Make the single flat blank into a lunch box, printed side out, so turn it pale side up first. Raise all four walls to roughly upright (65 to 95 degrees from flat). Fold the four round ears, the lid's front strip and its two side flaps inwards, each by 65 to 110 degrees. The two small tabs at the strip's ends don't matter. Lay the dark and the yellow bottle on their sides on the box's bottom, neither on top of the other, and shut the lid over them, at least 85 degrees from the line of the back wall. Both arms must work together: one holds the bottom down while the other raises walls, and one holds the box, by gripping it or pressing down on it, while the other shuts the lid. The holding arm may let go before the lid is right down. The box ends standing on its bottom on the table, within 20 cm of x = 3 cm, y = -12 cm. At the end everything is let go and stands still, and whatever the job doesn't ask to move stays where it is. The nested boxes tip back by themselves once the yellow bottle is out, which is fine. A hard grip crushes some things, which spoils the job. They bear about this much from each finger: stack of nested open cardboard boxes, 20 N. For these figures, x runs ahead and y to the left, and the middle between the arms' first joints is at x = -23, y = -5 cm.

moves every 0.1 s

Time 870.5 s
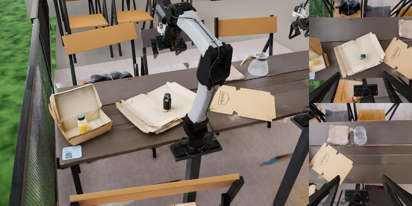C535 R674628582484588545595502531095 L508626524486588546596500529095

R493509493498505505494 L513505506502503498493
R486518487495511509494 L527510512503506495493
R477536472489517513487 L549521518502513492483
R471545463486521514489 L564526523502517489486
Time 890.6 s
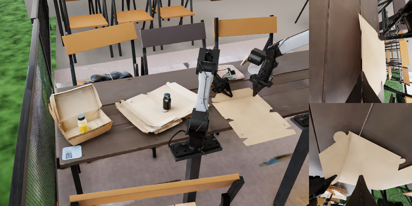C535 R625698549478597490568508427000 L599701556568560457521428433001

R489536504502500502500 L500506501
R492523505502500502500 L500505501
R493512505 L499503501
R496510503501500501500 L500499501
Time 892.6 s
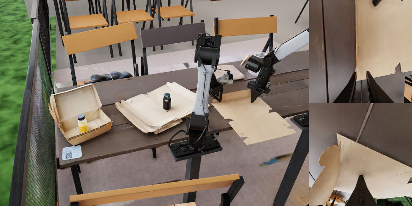C535 R624705549478597490568508427000 L579699545542590492531477408024

R523524492497500488500 L486502497489467507500
R523524492497500488500 L498500498487447510500
R523524492497500488500 L508496497487433510500
R523524492497500488500 L514492501489427509500
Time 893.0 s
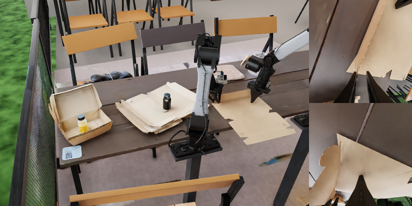C535 R624705549478597490568508427000 L578699541537593494570468436024

R523524492497500488500 L516491506494427507500
R523524492497500488500 L514493510498429506500
R523524492497500488500 L511496513502436507500
R523524492497500488500 L509497514504442508500
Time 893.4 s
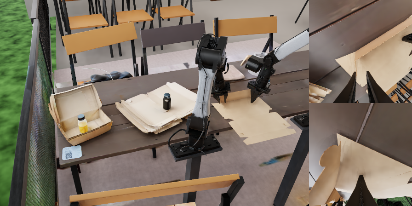C535 R624705549478597490568508427000 L583697538529595508595472489024

R523524492497500488500 L508497517504452508500
R523524492497500488500 L507497517504461508500
R523524492497500488500 L503497516504474506500
R523524491497500488500 L502498516504485505500
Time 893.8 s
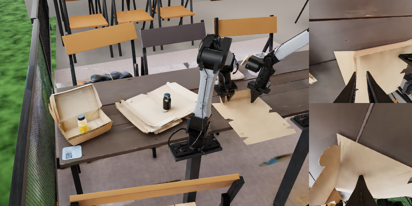C535 R624705549478597490568508427000 L587696539521597515595477519024

R523524492497500488500 L499501513504492504500
R523524492497500488500 L498504510503495504500
R523524492497500488500 L498504509503497504500
R523524492497500488500 L499503509503498504500
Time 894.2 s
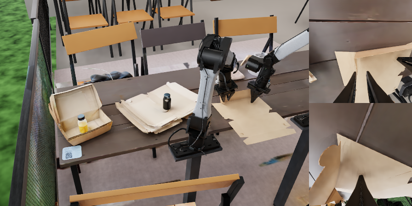C535 R624705549478597490568508427000 L587696540520597516594477525024

R523524492497500488500 L499503509503498504500
R523524492497500488500 L499503509504498504500
R523524491497500488500 L499502508504499503500
R523524491497500488500 L500500507503499502500
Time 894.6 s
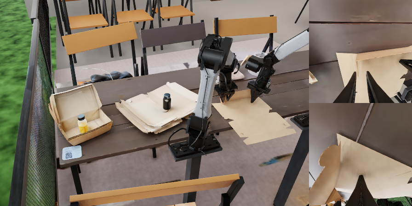C535 R624705549478597490568508427000 L586697541516597517595480526024

R523524492497500488500 L501500506
R523524492497500488500 L501500504
R523524492497500488500 L501500502
R523524492497500488500
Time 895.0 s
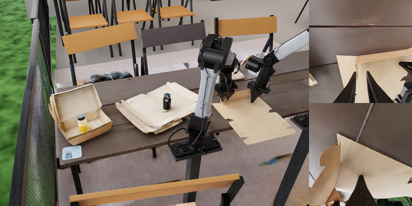C535 R624705549478597490568508427000 L586697542515597519595480526024

R523524492497500488500
R523524492497500488500
R523524492497500488500
R523524492497500488500 L492480491502497500500
R523524492497500488500 L483461482503494500500
R523524492497500488500 L489457462514488497508
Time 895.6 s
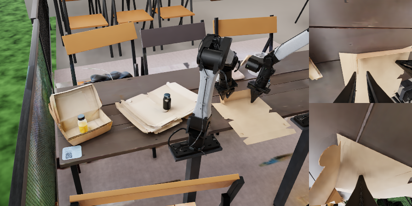C535 R624705549478597490568508427000 L585691541516596523593478528026

R523524492497500488500 L497464444523483493508
R523524492497500488500 L504487425525481491521
R523524492497500488500 L506498428526478489517
R523524492497500488500 L512507436526479485521
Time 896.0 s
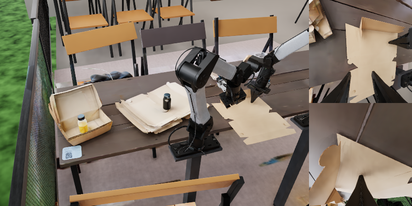C535 R624705549478597490568508427000 L588686512520587545590465527050

R523524492497500488500 L518511439527481482512
R523524491497500488500 L514527461522486485507
R523524491497500488500 L508539482518489488500
R523524492497500488500 L500541506512490494500
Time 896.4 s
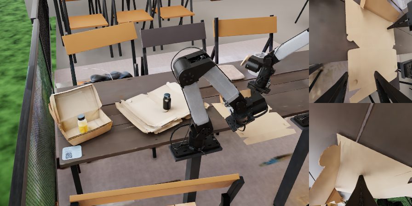C535 R624705549478597490568508427000 L592699495523577560587456523060

R523524492497500488500 L503537511507495499500
R523524492497500488500 L514516513505497497500
R523524492497500488500 L520501513504498497500
R523524492497500488500 L515494512503499498500
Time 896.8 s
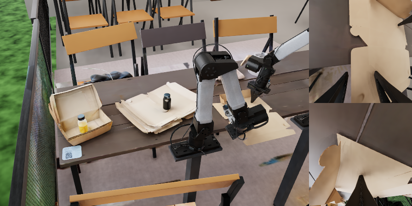C535 R624705549478597490568508427000 L595707497521575562586456524060

R523524492497500488500 L509493510503499501500
R523524492497500488500 L498491506502499503500
R523523492497500488500 L496485504502499503500
R523524492497500488500 L497480504
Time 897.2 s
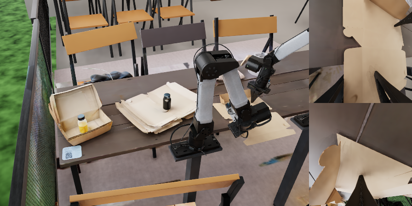C535 R624705549478597490568508427000 L597705498521575562586456525060

R523524492497500488500 L499478504
R523524492497500488500 L501480505502499501500
R523524491497500488500 L501483505502499501500
R523524491497500488500 L497491504502499501486
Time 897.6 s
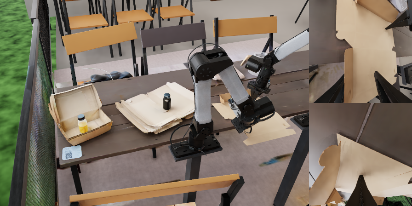C535 R624705549478597490568508427000 L600699498523574563585453524060

R523524492497500488500 L494497504502499501486
R523524492497500488500 L489503502502499501474
R523524492497500488500 L486506501502499501482
R523523492497500488500 L482509500502499501474
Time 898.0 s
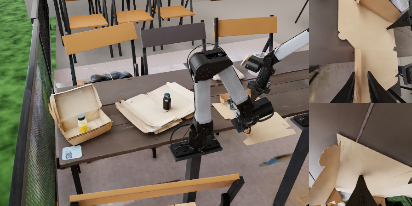C535 R624705549478597490568508427000 L598700498522575563585454524026

R523523492497500488500 L481509499502499502483
R523524492497500488500 L485506500502499502490
R523524492497500488500 L489502501
R523524492497500488500 L492500502
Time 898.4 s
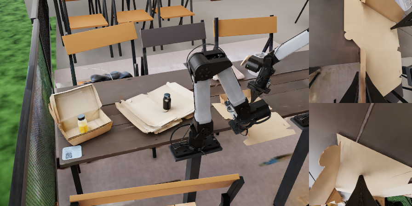C535 R624705549478597490568508427000 L596702497522575563586455525013

R523524492497500488500 L492500502
R523523492497500488500 L492500502
R523523492497500488500 L492500502
R523524491497500488500 L493500502
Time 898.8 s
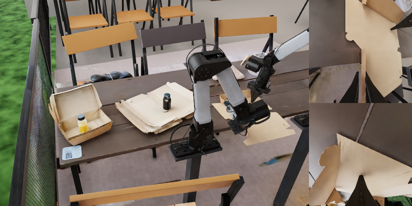C535 R624705549478597490568508427000 L595702498521574563586455525013

R523524491497500488500 L495500502
R523524492497500488500 L497500501
R523524492497500488500 L498500501
R523523492497500488500
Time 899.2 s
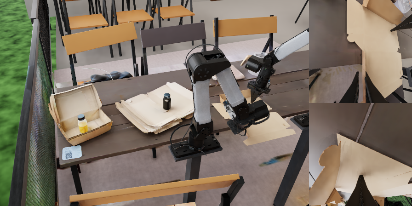C535 R624705549478597490568508427000 L594702498521574564586455525013

R523524492497500488500
R523523492497500488500
R523523492497500488500 L499501499500500500488
R523524492497500488500 L500501499500500500488
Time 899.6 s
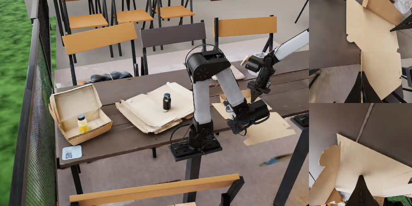C535 R624705549478597490568508427000 L594702498521573565585454524003

R523524492497500488500
R523524492497500488500 L497502499
R523524492497500488500 L497502499
R523524492497500488500 L498502499
R523524492497500488500 L497504498498501502500
R523524492497500488500 L496505496497502503500
R523524492497500488500 L496502493490503503500
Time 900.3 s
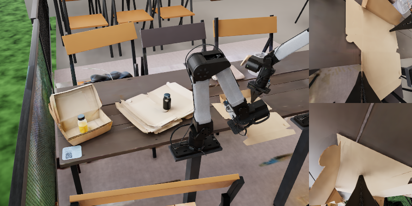C535 R624705549478597490568508427000 L594701498521573565585454524002

R523524491497500488500 L496498491484505502500
R523524491497500488500 L497492488475507499500
R523524492497500488500 L496489485469508498500
R523524492497500488500 L497484485463510496500
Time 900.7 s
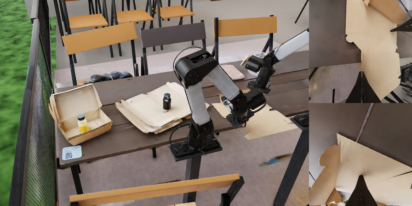C535 R624705549478597490568508427000 L594696499527582551582453533002

R523524492497500488500 L497480484460511494500
R523524492497500488500 L497479486457511492500
R523524492497500488500 L497478487456511491500
R523524492497500488500 L496476490456510489500
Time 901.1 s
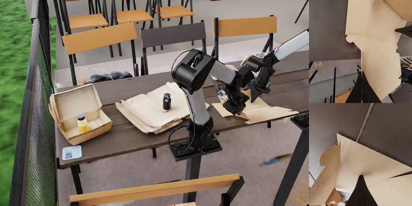C535 R624705549478597490568508427000 L592688504536591520578459548002

R523524492497500488500 L496474493456509487500
R523524492497500488500 L495474497458507486500
R523524492497500488500 L495474500460505485500
R523524492497500488500 L494476502463504486500
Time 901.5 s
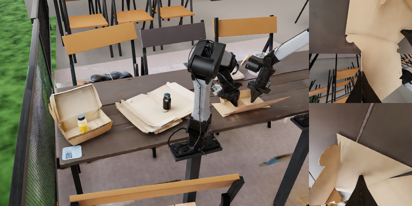C535 R624705549478597490568508427000 L590683511546588487574471561001

R523524492497500488500 L494477505465503486500
R523524492497500488500 L494480507469502488500
R523524492497500488500 L494483509473501489500
R523524491497500488500 L496487508480500492500
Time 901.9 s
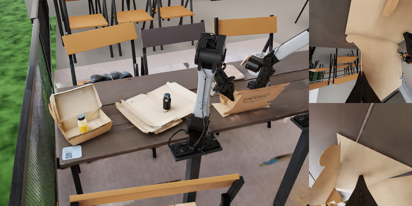C535 R624705549478597490568508427000 L588680518553577464572482567001

R523524491497500488500 L498491508486499495500
R523524492497500488500 L499492503491499496500
R523524492497500488500 L500492501494498497500
R523524492497500488500 L500493499495498497500
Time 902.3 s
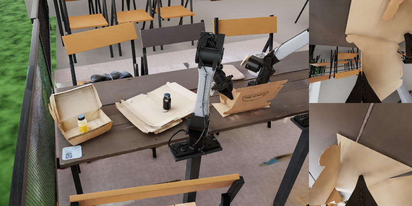C535 R624705549478597490568508427000 L588680519554574459572485568001

R523524492497500488500 L500493499496498498500
R523524492497500488500 L500493499496498498500
R523524492497500488500 L500493499496498498500
R523524492497500488500 L500493499496498498500
R523524492497500488500 L501493498496498498500
R523524492497500488500 L501494497497499498500
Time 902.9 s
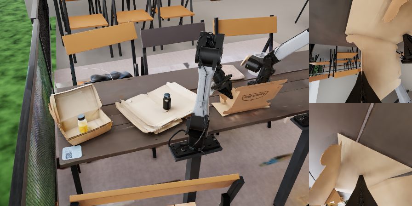C535 R624705549477597490568508427000 L587679520555573459571486569001

R523524492497500488500 L502495496498500498500
R524524492497500488500 L502496496
R524524491497500488500 L502496496
R523524491497500488500 L502496496
R512513495498500494500 L501499499499500500500
R500502500500500500500 L499502502501500501500
R509504499499499499500 L503502502500499501500
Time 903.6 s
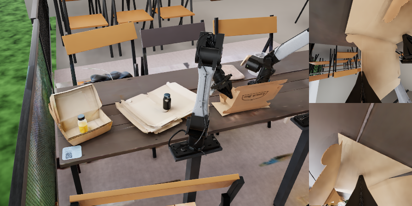C535 R624705548477597490568509428000 L587679520555572458571486569001

R517507497499498497500 L508502501
R524508497500498497500 L515502504
R532508497499498495500 L521502506502498500500
R536508496499499494500 L526503506502499499500
